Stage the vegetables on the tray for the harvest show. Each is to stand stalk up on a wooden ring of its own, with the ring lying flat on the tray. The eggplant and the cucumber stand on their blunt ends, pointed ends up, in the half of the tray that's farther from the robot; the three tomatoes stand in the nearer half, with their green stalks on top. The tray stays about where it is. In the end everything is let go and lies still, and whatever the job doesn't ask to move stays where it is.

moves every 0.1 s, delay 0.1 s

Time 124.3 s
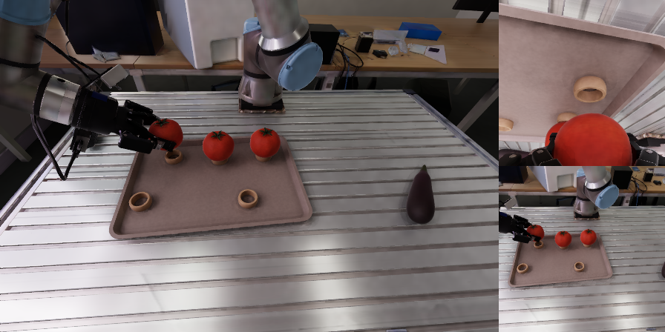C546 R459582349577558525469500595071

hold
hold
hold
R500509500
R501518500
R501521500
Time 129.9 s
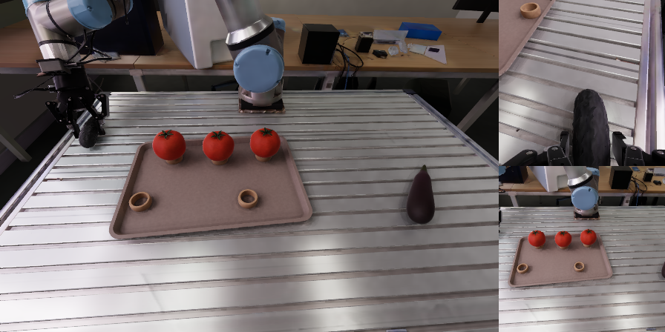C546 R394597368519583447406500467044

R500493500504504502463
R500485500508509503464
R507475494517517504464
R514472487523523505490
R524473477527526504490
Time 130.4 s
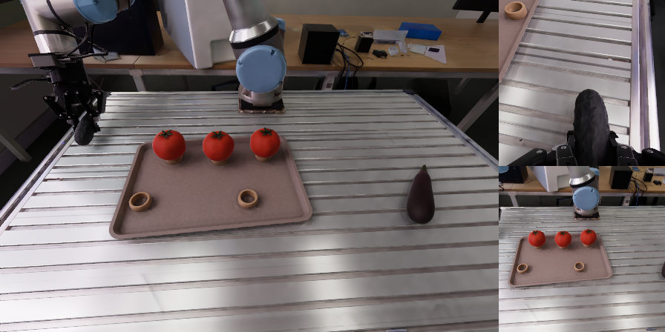C546 R395592367509590457402501481037

R528476473528527502490
R533480469527526499490
R534481467527526498490
R536483465526526495490
R536484465526526494490
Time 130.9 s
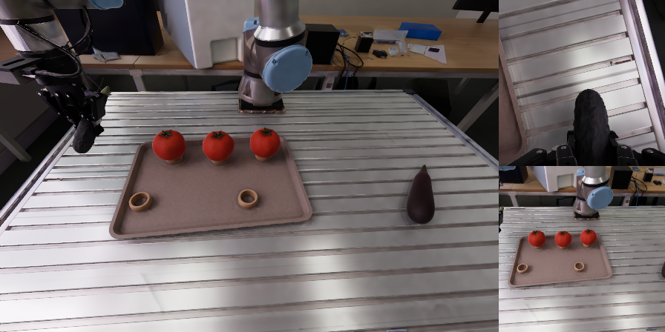C546 R409582353500600499403500523037

R537486465525526491490
R538485465524525489490
R538484464522525486490
R538485464521525485490
R538486463520526484490
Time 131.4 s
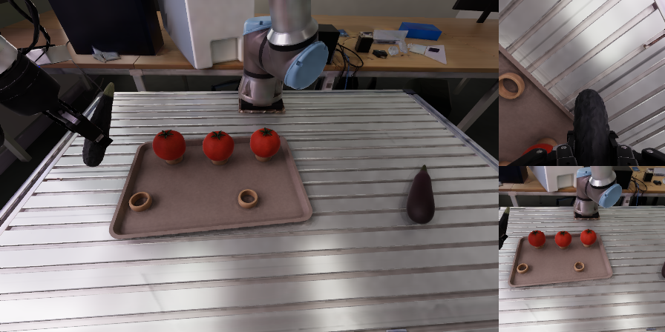C546 R426575337524592532420500560037

R538487463520526482490
R538489463518527479490
R537491464516527478490
R531499470513525479490
R525506475511522480490
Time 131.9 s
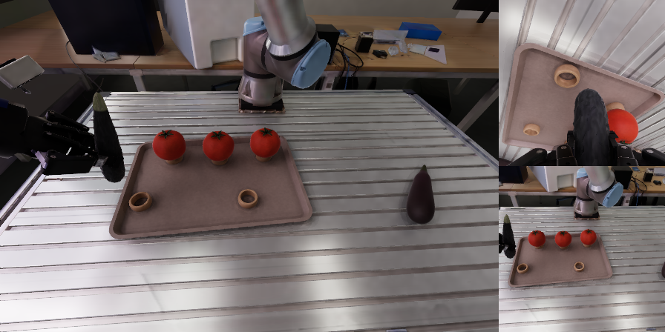C546 R443570320565567537451499587037

R513513487507516485490
R506515494504511490490
R500510500501505496490
R501505500501502498490
hold
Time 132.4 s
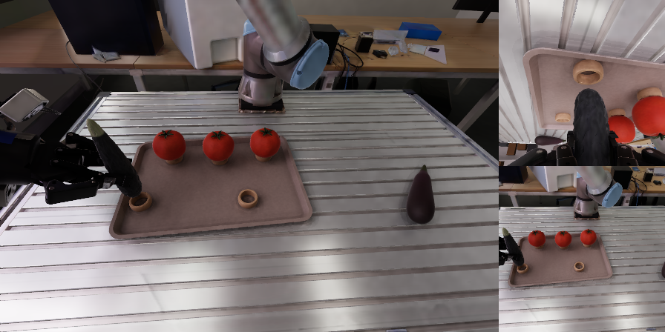C546 R448575315582551527469499595037

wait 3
R500507500
R500515500501500500490
R501518500
R501515500
R501511500
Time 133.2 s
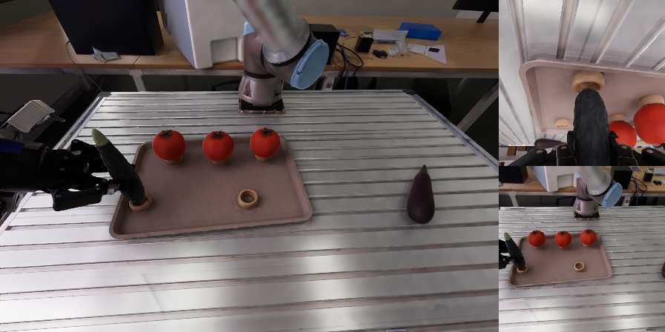C546 R448579315582550527470498595037

R500509500
R501505501
R501502501
hold
hold
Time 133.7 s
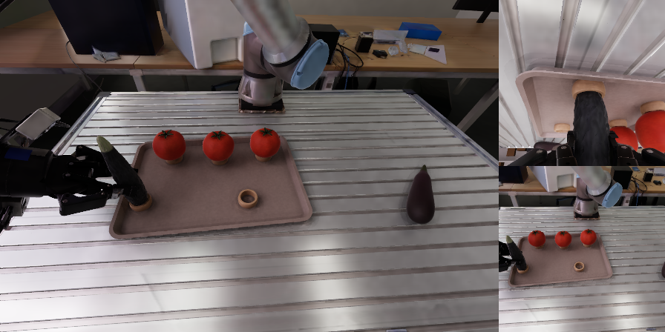C546 R448582315582550527469498595037

R500500500500500501534
R500500500500500501534
R500500500500500500534
R500500500500500500524
R500500500500500500511
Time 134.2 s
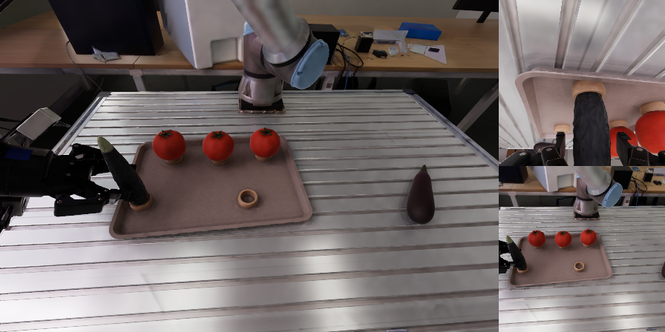C546 R448582315582551528470497595065

hold
hold
hold
R490493497
R481486493
R468466489499499502500
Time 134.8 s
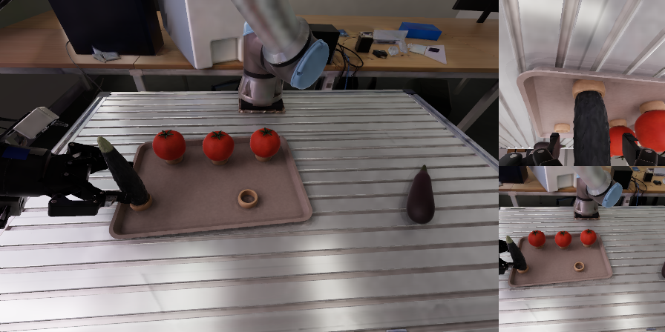C546 R447581315582551528470497595070

R464453488499498504500
R472438491497496508500
R484435495496495510500
R508444500495494513500
R522455501494494514500
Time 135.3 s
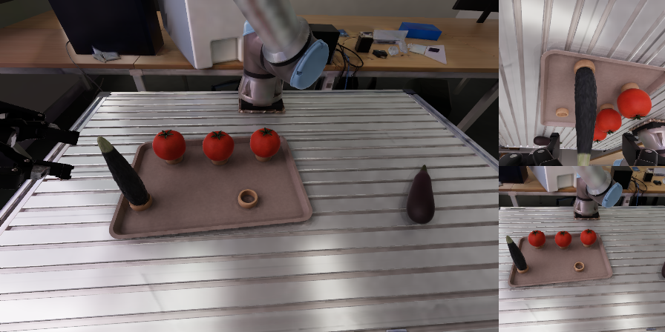C546 R436557311575560529465497594070

R547476504492493517500
R560488505491491518500
R571503506491491518500
R570508506491492517500
R571514506491493516500
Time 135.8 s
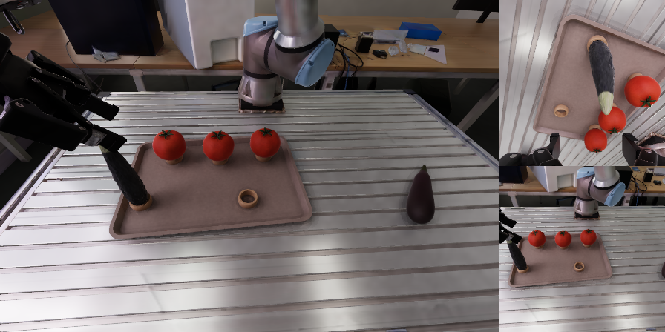C546 R459550313552580529454498589070

R570515506490492516500
R571517505490492515500
R570517506490492515500
R571517506490493514500
R571516506490493514500
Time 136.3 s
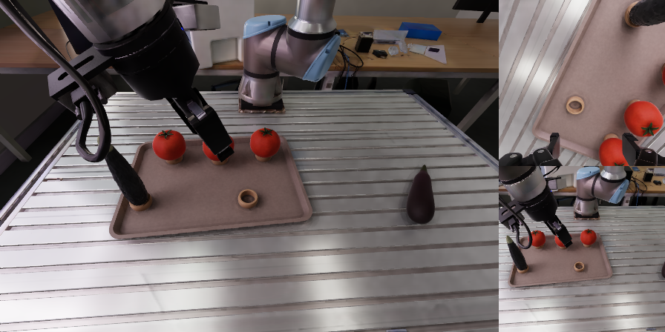C546 R491557315527594520444498583070

R571516505489493514500
R571516505489492514500
R570517506488492514500
R571517506488493513500
R571517505488493513500
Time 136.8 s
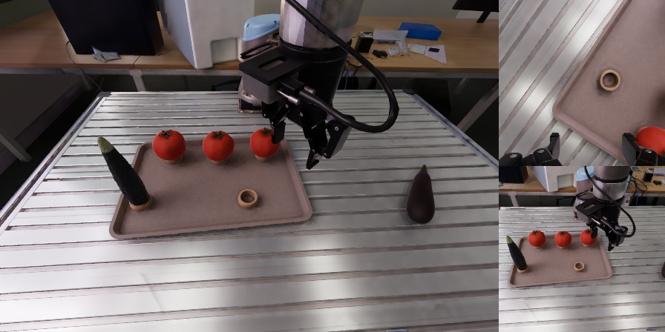C546 R524565317504600505435499576070

R571516505488493513500
R571516505487492513500
R571517506487493512500
R571517505487493511500
R571518506487493511500
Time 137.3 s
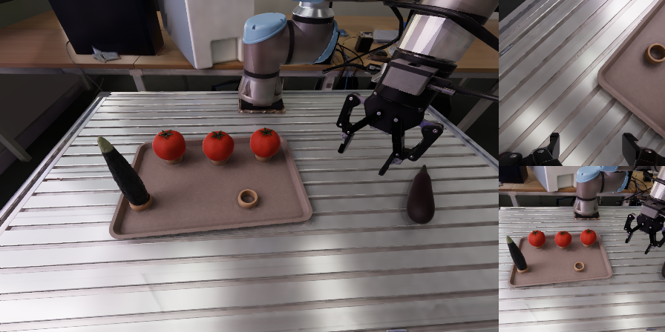C546 R556572319484597484427499568070

R571517505486492511500
R572516505486493511500
R566514504487493510500
R561514504488494509500
R545510502491495506500
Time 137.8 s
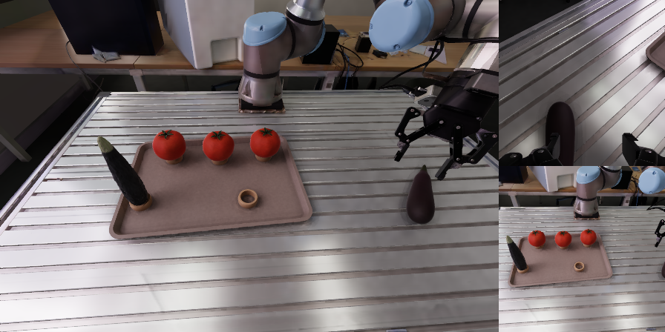C546 R588580321471588462420499560070

R533507501493497504500
R515503500496499502500
R507502500
hold
hold
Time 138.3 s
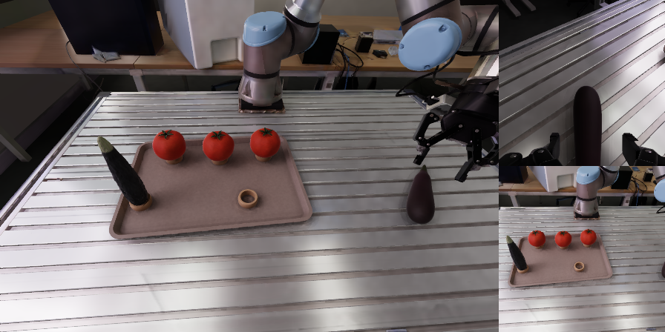C546 R598582321468583454418500557070

hold
R497509495
R494519490
R489531483
R487536481
R488531484
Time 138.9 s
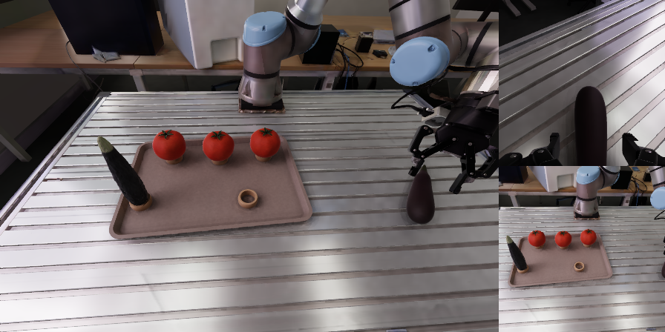C546 R596589317468583454418500557070

R490522489
R495510496
R497505499
hold
hold
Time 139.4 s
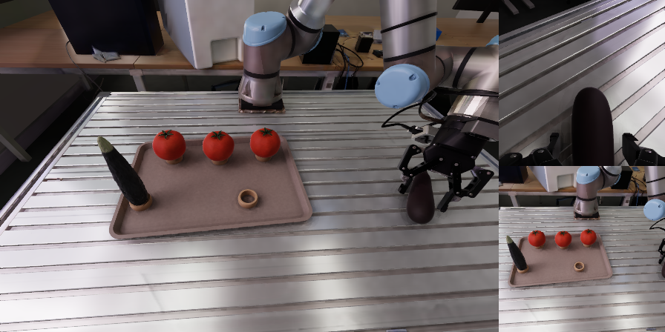C546 R593596313468583454418500557070

R499501501501499500460
R500501500501499500460
R500500500500500500460
R500499499500500500460
R499491500504501497460
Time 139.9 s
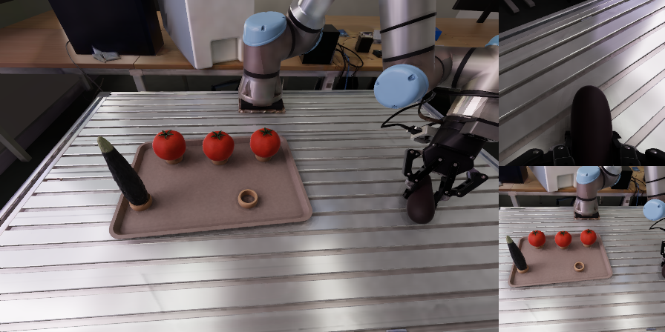C546 R593597314468583454418500557041

R499483501509502494460
R485473501515505488460
R472471501520506485490
R455472501522507483490
R449476502522507483490
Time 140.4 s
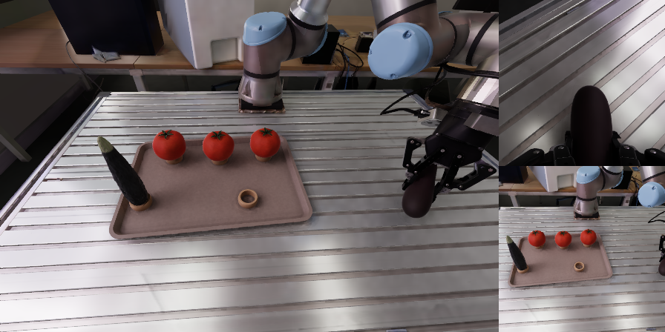C546 R586588314480594474421500561041

R442480502521507483490
R441482502521507482490
R440484502519506482490
R440484501518506482490
R439484501518506482490
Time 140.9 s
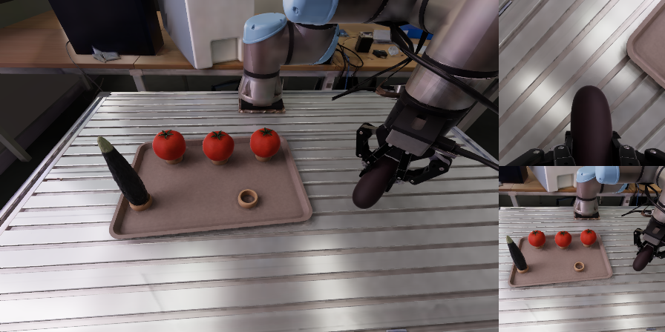C546 R560580316506600507428499569041

R439484501518507482490
R439484501517507481490
R439485501517506481490
R439485501517506480490
R439486500517506480490
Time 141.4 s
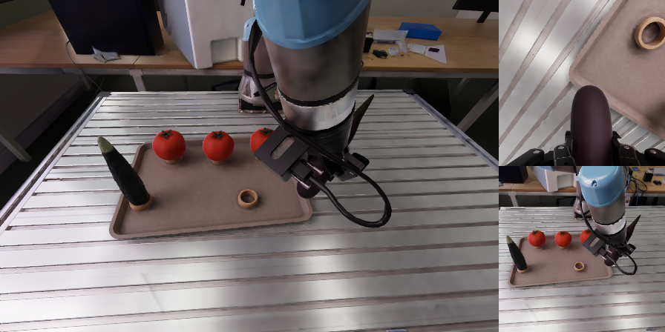C546 R533572317537587532435500576041

R440489501517507479490
R441492500517507479490
R452500501515506480490
R461506500513506482490
R480513500509504487490
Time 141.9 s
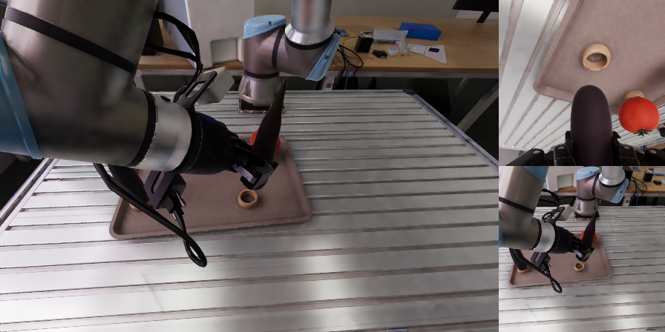C546 R507569318565560546443499582041

R490516499506503491490
R500511500502501496490
R499505500
hold
hold
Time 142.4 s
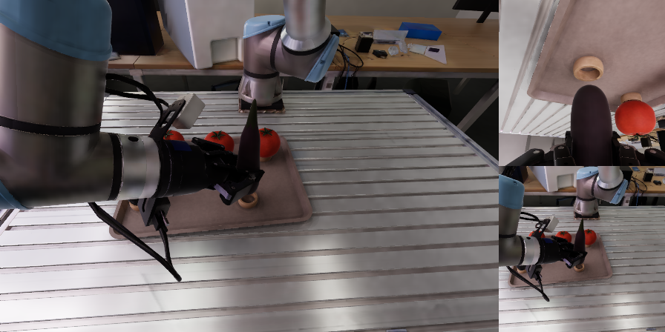C546 R504574318573550547446499584041

R500506500
R501513500
R501516500
R501515500
R501511500
R501509500
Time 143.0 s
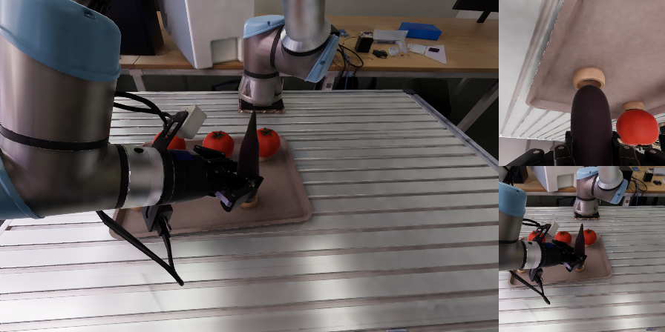C546 R504578318573550547446499584041

R501505500
R500502500
hold
hold
R500501500500500499531
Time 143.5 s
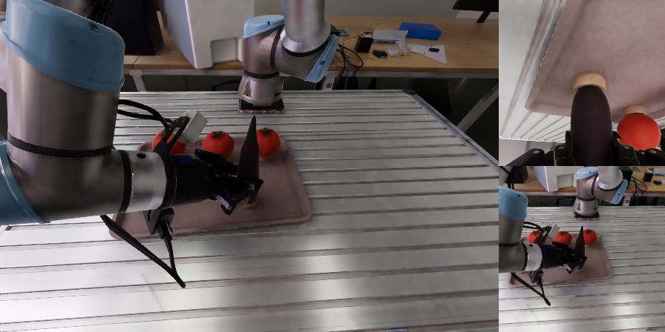C546 R504580318573550547446499584041

R500501500500500499531
R500501500500500499531
R500500500500500500522
R500500500500500500509
hold
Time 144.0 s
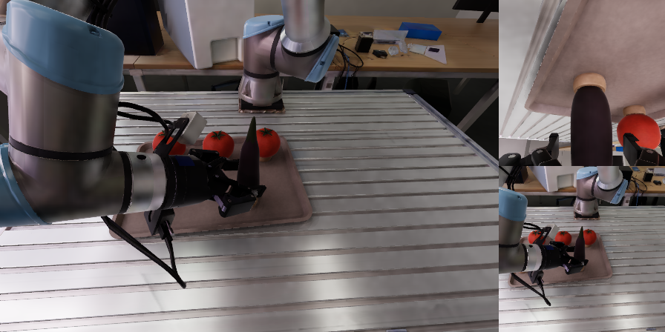C546 R504580318573549547446500584072

hold
R491493494
R483486488
R468470479
R461459475
R460450474500500500516
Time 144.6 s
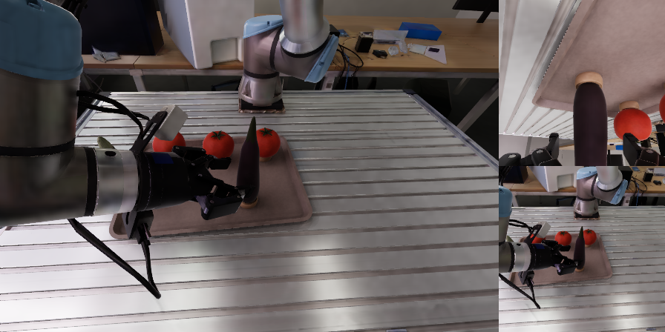C546 R496573313573549547446500584072

R467449478500500500516
R478460485500500500514
R484471490
R493487496
R497494498
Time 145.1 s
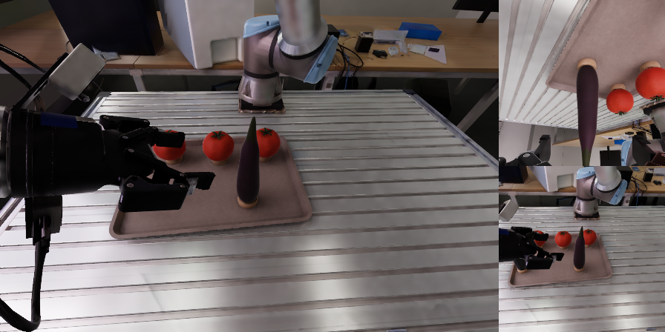C546 R484555305573549547446500584088

R500501501
hold
hold
hold
hold
